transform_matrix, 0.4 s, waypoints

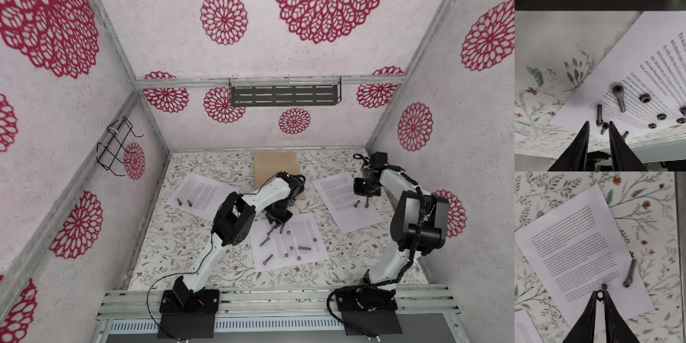R 400 -385 82, 31 -3 -95, -20 -98 -3, 12. L 275 -4 38, -18 15 -97, -66 -75 0, 27. Camera -125 61 880, 63 0 -77, -1 -100 -1
right matrix: 0.929 -0.200 0.312 0.400 -0.199 -0.979 -0.034 -0.385 0.312 -0.031 -0.950 0.082; gripper: 0.012
left matrix: 0.733 -0.656 -0.179 0.275 -0.639 -0.755 0.150 -0.004 -0.233 0.004 -0.972 0.038; gripper: 0.027

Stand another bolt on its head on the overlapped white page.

right matrix: 0.944 -0.212 0.254 0.385 -0.205 -0.977 -0.053 -0.387 0.259 -0.002 -0.966 0.071; gripper: 0.000
left matrix: 0.741 -0.641 -0.199 0.280 -0.619 -0.768 0.165 -0.008 -0.258 0.001 -0.966 0.020; gripper: 0.028
